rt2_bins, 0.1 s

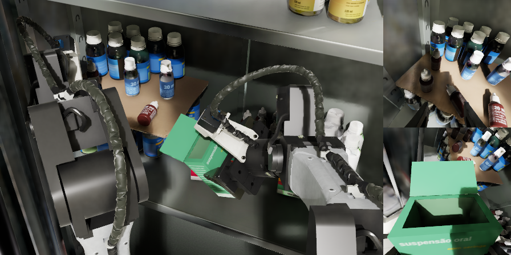R 299 101 175, 34 77 -54, 91 -14 38, 78. L 360 408 191, 88 30 -37, 37 -91 16, 45. Camera -271 -94 709, 72 32 -62, 40 -92 0

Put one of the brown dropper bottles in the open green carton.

0 128 128 128 128 128 128 61 133 134 125 130 131 130 134
